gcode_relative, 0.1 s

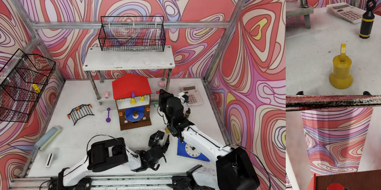R 389 -163 262, 97 18 -14, -13 -3 -99, 14. L 244 -177 45, 87 -45 -18, -46 -89 1, 57. Camera -123 -58 873, 63 -1 -78, -2 -100 -1

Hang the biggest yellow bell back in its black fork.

T1 G91 G1 X0.0 Y0.0 Z0.0 A0.0 B0.0 C0.0 S11.1
T2 G91 G1 X-0.1 Y0.4 Z0.0 A0.0 B0.0 C0.0 S57.3
